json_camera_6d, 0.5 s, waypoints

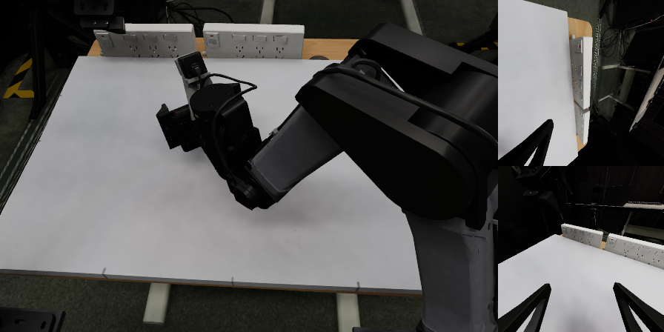R -97 -114 635, -42 -58 70, 89 -39 22, 91. L -235 -287 672, 8 2 100, 5 -100 2, 80. Camera 552, -4 -57 -82
{"right": {"position": [-0.097, -0.114, 0.635], "rotation": [-0.148, -0.715, -0.684, 0.894, -0.392, 0.217], "gripper": 0.091}, "left": {"position": [-0.235, -0.287, 0.672], "rotation": [-0.996, -0.045, 0.077, 0.046, -0.999, 0.017], "gripper": 0.080}}

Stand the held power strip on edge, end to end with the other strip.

{"right": {"position": [-0.098, -0.114, 0.635], "rotation": [-0.146, -0.716, -0.683, 0.891, -0.395, 0.224], "gripper": 0.092}, "left": {"position": [-0.241, -0.283, 0.657], "rotation": [-0.998, -0.031, 0.060, 0.033, -0.999, 0.024], "gripper": 0.080}}
